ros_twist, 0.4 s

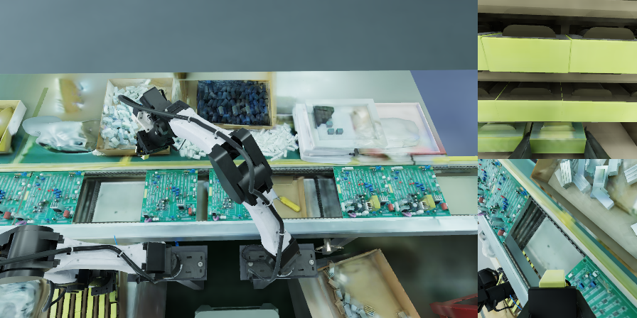R 322 250 127, -3 65 -76, 60 -60 -53, 29. L -14 392 -170, 3 0 -100, 98 17 3, 43. Camera -118 -26 872, 48 -2 -88, -2 -100 1

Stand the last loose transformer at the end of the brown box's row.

right_twist: {linear: {x: 0.035, y: -0.255, z: 0.038}, angular: {x: 0.50, y: 1.13, z: -1.09}}
right_gripper: {position: 0.000}
left_twist: {linear: {x: -0.001, y: 0.000, z: 0.003}, angular: {x: -0.01, y: 0.00, z: 0.00}}
left_gripper: {position: 0.058}
